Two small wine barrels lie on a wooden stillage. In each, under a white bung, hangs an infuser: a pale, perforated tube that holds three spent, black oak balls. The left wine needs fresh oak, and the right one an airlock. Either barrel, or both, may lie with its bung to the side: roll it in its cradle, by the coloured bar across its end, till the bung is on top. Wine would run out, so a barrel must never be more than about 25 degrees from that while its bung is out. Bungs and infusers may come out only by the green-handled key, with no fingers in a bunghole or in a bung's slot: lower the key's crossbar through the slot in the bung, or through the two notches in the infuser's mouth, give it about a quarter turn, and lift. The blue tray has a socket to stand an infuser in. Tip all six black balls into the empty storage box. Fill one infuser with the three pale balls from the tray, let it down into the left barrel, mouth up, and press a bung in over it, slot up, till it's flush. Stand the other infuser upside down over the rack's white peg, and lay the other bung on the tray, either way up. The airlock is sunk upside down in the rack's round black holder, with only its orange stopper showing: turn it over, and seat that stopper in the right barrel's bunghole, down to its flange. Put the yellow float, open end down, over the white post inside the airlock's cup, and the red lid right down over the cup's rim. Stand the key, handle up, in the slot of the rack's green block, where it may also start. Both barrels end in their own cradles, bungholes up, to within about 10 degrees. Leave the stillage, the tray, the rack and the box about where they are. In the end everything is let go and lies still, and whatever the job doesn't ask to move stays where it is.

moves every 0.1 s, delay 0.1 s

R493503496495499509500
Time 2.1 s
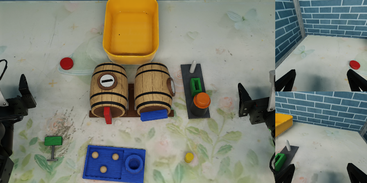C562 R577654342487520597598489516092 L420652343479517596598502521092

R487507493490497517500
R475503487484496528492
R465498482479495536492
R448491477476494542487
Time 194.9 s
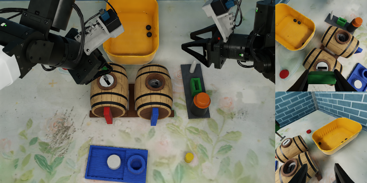C562 R532640362416535541550524583048 L484636344551579534555500417044

L499505499
L499505499
L499504499
L500503499
L500502499
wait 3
L503502493499509502490
L506503486499518505490
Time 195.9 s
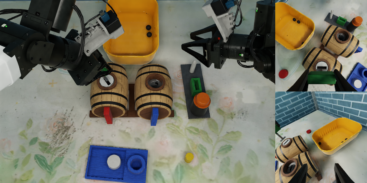C562 R532640362416535541550524583048 L484637343551580533555500416044

L514499479499532506490
L521491477500543507490
L533485475501554503490
L540485472501562501490
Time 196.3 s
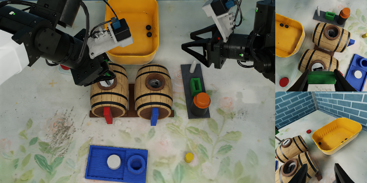C562 R532640362416535541550524583048 L488636341554582518529502404044

L544493474501561497490
L544500476500559495490
L538506483501548493490
L533509488501538492490
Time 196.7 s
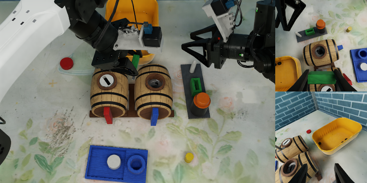C562 R532640362416535541550524583048 L505634341558581491473509404044

L522508491500525494490
L516503496501516495490
L508499494499509497490
L503497491497505498490
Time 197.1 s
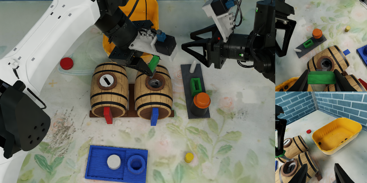C562 R532640362416535541550524583048 L513638343559578480450517415044

L500497489496503499490
L500498489496502499490
L500499490496502500490
L500498490496501500490
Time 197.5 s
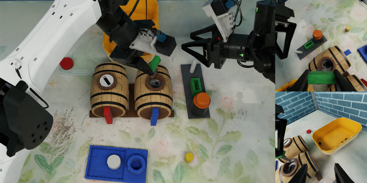C562 R532640362416535541550524583048 L513638342560578479448517416044

L500496492497501499490
L501496494
L500497496
L499498498
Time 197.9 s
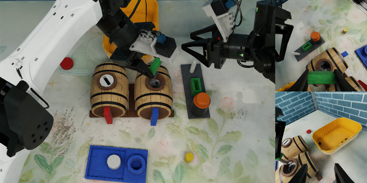C562 R532640362416535541550524583048 L513638341560577476448515416044

L499498499
hold
hold
hold
hold
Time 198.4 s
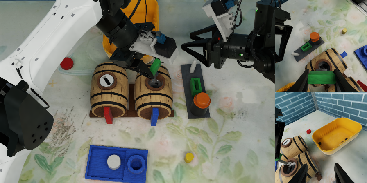C562 R532640362416535541550524583048 L513638340560577476448514416044

L500498500
L500497500
L500497500
L500496501
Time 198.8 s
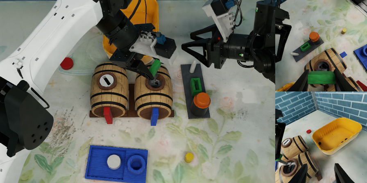C562 R532640362416535541550524583048 L513638340559577475448513416044

L500496501
L501498501500499500490
L502498501499498500490
L503501500498498501490
L504503499497497501490
L503506497496497502490
L501509495495498503490
L500511497495498503490
L500511500496498503490
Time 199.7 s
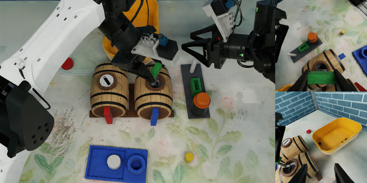C562 R532640362416535541550524583048 L514639339559577474448511415044

L501513502496498503490
L502515504497498503490
L502515505497498503490
L503515505497499503490
L502515505497499503490
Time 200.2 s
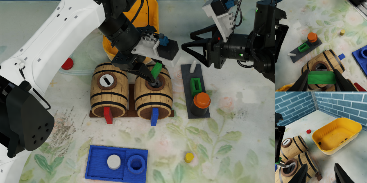C562 R532640362416535541550524583048 L514639339559577474448511415044

L502518503496499503490
L500521501495499504490
L500521501495499504490
L500520501495499504490
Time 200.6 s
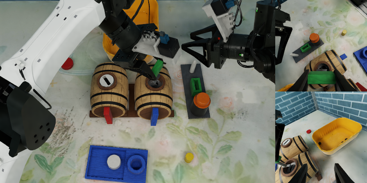C562 R532640362416535541550524583048 L515639340559577474448511415044

L500515501496499503490
L499506500
L499498501
L499495501
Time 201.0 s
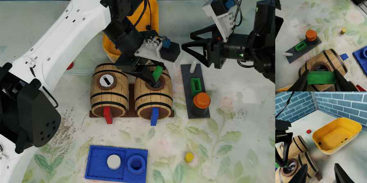C562 R532640362416535541550524583048 L515644340557577471449506414044

L499495501
L499496501
L499497501
L499497501
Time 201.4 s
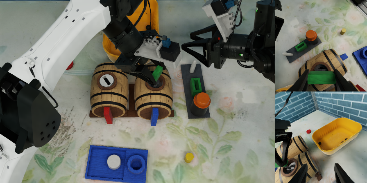C562 R532640362416535541550524583048 L515644340557577471449506414044

L500497501
L500497501
L500497501
hold
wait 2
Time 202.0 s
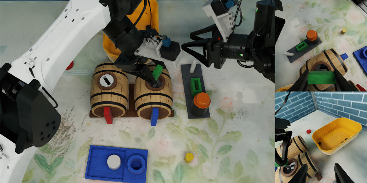C562 R532640362416535541550524583048 L515644340557577472449506414044

hold
hold
L499500500
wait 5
L499500500
L500499501
L500500501
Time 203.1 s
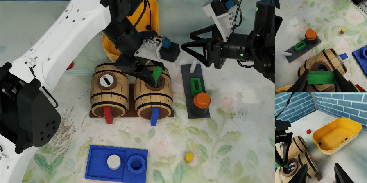C562 R532640362416535541550524583048 L514644339557577471449505414044

L500502501500500500490
L500503501
L500505501
L500507501499500501490
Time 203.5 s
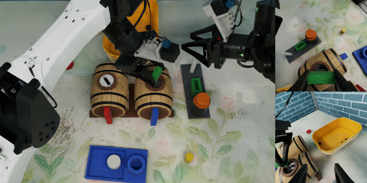C562 R532640362416535541550524583048 L514644339557577471449506414044

L501509501
L501510501
L501512502498500502490
L501513502
L501512502
L500512502
L500512502
L500512502
L500512502
L500512502
L500511502
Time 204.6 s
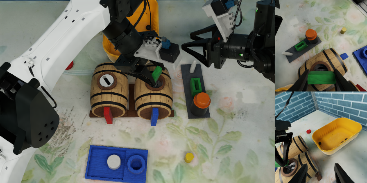C562 R532640362416535541550524583048 L514645340557577472449506414044

L501509501
L501504500
hold
L500502500
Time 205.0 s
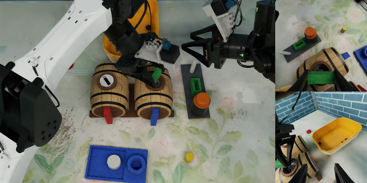C562 R532640362416535541550524583048 L514647340556578471449504414044

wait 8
L505501511500492500490
L511500521501484500490
L513497527502475499490
L514495530504469497490
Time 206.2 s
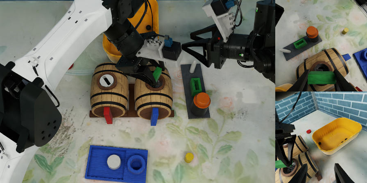C562 R532640362416535541550524583048 L515647341557578472457499410044

L510495527506465497490
L507494525508462498490
L505494523508461499490
L503494522507459500490
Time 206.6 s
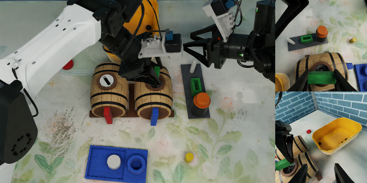C562 R532640362416535541550524583048 L515647342563577488487495401044

L500495520505458500490
L497495519504457500490
L495496517504456500490
L493497515503456501490
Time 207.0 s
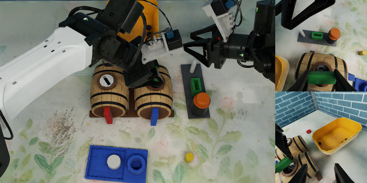C562 R532640362416535541550524583048 L515647342562578511522496403044

L493499510502460501490
L493500506501464501490
L495500502501474501490
L497500498501482501490
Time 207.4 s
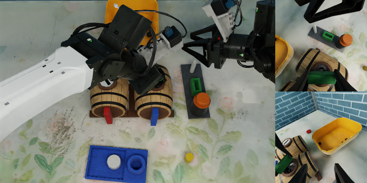C562 R532640362416535541550524583048 L515647343553579531553498415044

L498496499501489500490
L498491499501493500490
L499485499500496500490
L500479500
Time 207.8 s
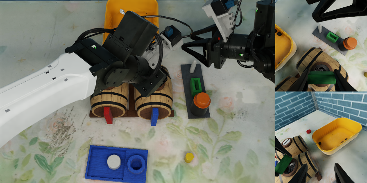C562 R532640362416535541550524583048 L515647343548579537562499422044

L501476500
L503473502
L504474502503500498490
L504475501504500497490
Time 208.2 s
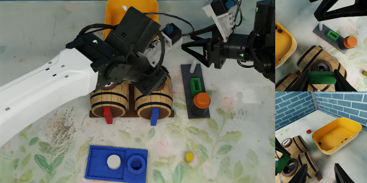C562 R532640362416535541550524583048 L514646343546581536563498423044

L504476501504500497490
L504477501504500497490
L504477501504500497490
L504477501504500497490
L504477501504500497490
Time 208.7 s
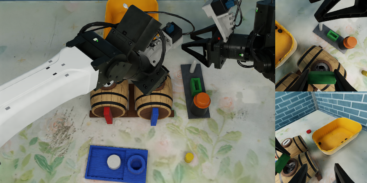C562 R532640362416535541550524583048 L514646343545582536563498423044

L503479501504500497490
L503482501504500497490
L503485501504500497490
L503485501504500497490
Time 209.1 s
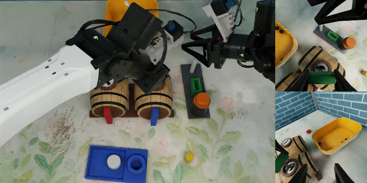C562 R532640362416535541550524583048 L515644343545582536564499423044

L502485501503500496490
L502487502503501497490
L503492502502501497490
L503498502
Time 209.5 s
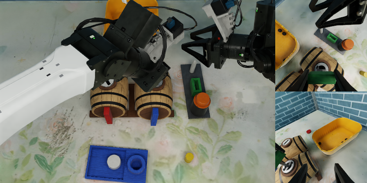C562 R532640362416535541550524583048 L515640343547580538564500423044

L502502502
L502502501
L501503501
L500503501
